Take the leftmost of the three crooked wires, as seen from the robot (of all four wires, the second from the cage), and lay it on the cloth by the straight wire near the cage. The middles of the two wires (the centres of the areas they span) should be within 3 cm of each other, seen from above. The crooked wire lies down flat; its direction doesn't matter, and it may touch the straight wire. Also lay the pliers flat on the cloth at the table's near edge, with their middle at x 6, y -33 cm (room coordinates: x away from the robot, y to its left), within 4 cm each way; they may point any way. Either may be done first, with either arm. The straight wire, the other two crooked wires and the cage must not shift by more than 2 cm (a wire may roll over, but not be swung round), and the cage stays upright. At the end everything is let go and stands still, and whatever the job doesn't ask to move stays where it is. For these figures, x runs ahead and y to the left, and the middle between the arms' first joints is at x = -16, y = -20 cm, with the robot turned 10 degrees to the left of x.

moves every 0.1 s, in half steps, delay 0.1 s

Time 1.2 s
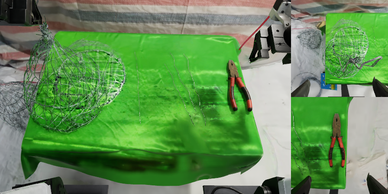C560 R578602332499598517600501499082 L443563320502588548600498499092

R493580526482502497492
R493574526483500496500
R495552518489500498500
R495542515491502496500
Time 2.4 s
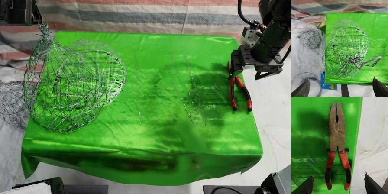C560 R575625336499600497600501499074 L443563320502588548600498499092

R499504529
R500498526
R501494523506502498500
R501490523508502497500
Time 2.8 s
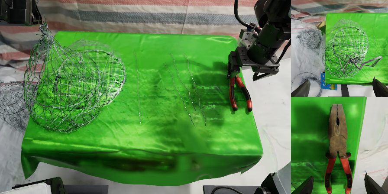C560 R575627337499600495600501499074 L443563320502588548600498499092

R499490524508500497500
R501490523506500498500
R501490523506500498500
R499490522506500498500
R499490522506500498500
R498490520506500498500
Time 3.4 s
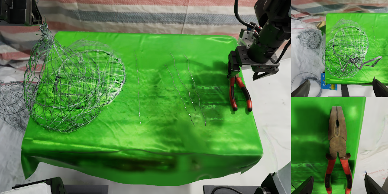C560 R575626337499600496600501499074 L443563320502588548600498499092

R498490520506500498500
R498490520506500498500
R498490520506500498500
R500490519506500498500
R499492517
R500496512
R501498509
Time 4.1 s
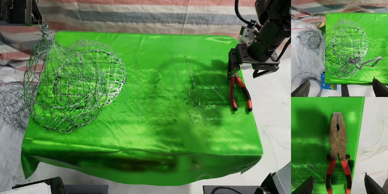C560 R575625339499600498600501499074 L443563320502588548600498499092

R500498507
R500498507
R500498507
R500498507
R500498507
R502500506
R500500504
hold
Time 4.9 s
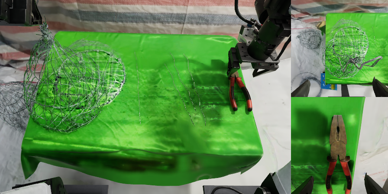C560 R575625340500600498600500499074 L443563320502588548600498499092

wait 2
R499504498
R498508494
R497514488
R496518479
R496520472494498499500
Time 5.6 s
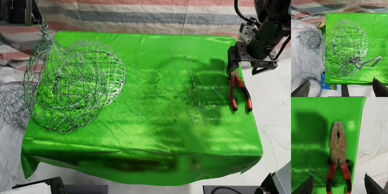C560 R575626341500600501600500499074 L443563320502588548600498499092

R496520472494498499500
R497520473
R498520475
R499520472
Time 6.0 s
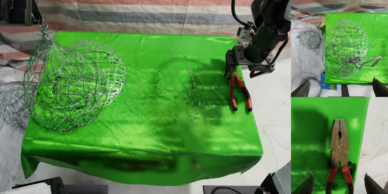C560 R575629340501600500600499499074 L443563320502588548600498499092

R498514475
R498516475
R499516479
R499520479
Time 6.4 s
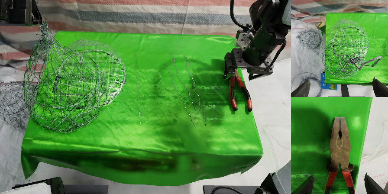C560 R575631340501600501600499499074 L443563320502588548600498499092

R499524477
R499522477494500502500
R500526474491500501500
R498528475491500501500
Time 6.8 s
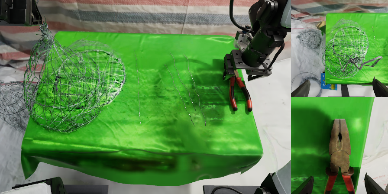C560 R575632340501600502600499499074 L443563320502588548600498499092

R498534475491500501500
R499536472491500501500
R499532472491500501500
R499530472491500501500
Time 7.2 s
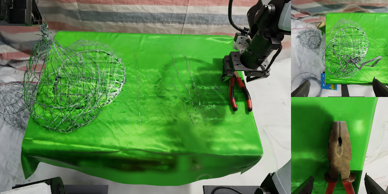C560 R575635340501600502600499499074 L443563320502588548600498499092

R500532474491500501500
R499534472491500501500
R500500500500500500500
hold
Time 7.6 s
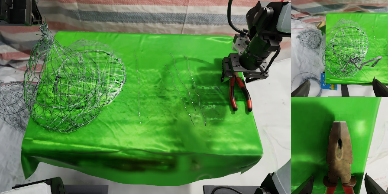C560 R575636341501600502600499499074 L443563320502588548600498499092

R500500500
hold
R500500500500500500460
R500500500500500500460
R494502494499500503460
R497502495498500501460
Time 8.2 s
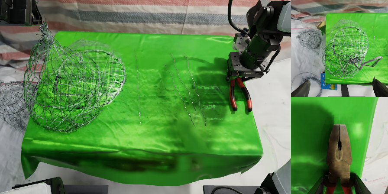C560 R575635341502600503600498499043 L443563320502588548600498499092

R497502495498500501460
R497502495498500501460
R497502495
R497502495
R497502495
R497502495
R497502495
R497502495
R498502494
R500502496
R500502496
R500502496
R500502496
R500502496
R500502496
R500502496
R500502496
R500502496
R500502496
R500502496
R500502496
R500502496
R500502496
R500502496
R500502496
R500502496
R500502496
R501462509509502499490
R501424521518504498490
R492422495516520499490
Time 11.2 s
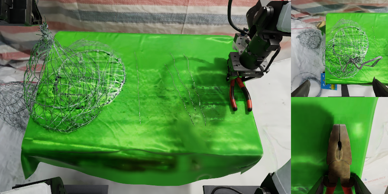C560 R575635340502600501600498499043 L443563320502588548600498499092

R485424476519534500490
R488440481516532499490
R487456468512536500490
R487464456507542500490
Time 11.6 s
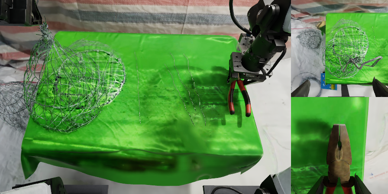C560 R571629333502600502599499485043 L443563320502588548600498499092

R490464466509536499490
R487458468512540500490
R485462457510546501490
R489466467510538501490
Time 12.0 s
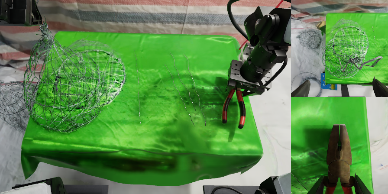C560 R568628322502600500594498467043 L443563320502588548600498499092

R488466465510542501490
R484468456507546500490
R484470467510538501490
R483470466510542501490
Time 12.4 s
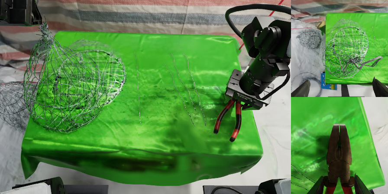C560 R565626312502600497586497450043 L443563320502588548600498499092

R481472455508546502490
R484474467508540502490
R485480469508540502490
R482488468508540502490
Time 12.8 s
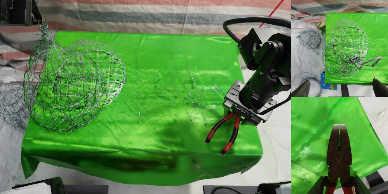C560 R562625302501600495575496434043 L443563320502588548600498499092

R487488480508530502490
R491502496511524502490
R494514506509518504490
R496518505508512502490
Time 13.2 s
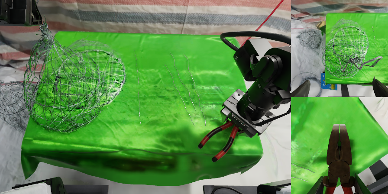C560 R561629296501600494566495425043 L443563320502588548600498499092

R497512514508508502490
R497508518510504501490
R497508521510502501490
R497508518507500500490
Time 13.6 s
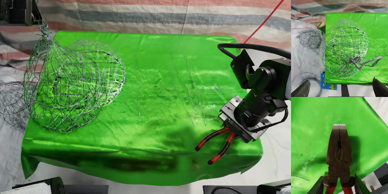C560 R560632296501600495564496423043 L443563320502588548600498499092

R497508518506500501490
R498506520506500501490
R498506520508500502490
R498502520508500502490
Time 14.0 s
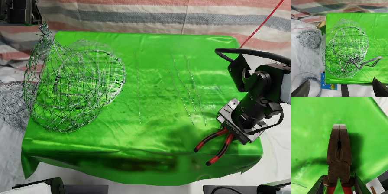C560 R560635296501600495564495423043 L443563320502588548600498499092

R500500519508500502490
R500498519507500500490
R500498519507500500490
R500498519507500500490
R500498519506500501490
R500498519506500501490
R500498519506500501490
R500498519507500500490
R500498519507500500490
R499498517506500501514
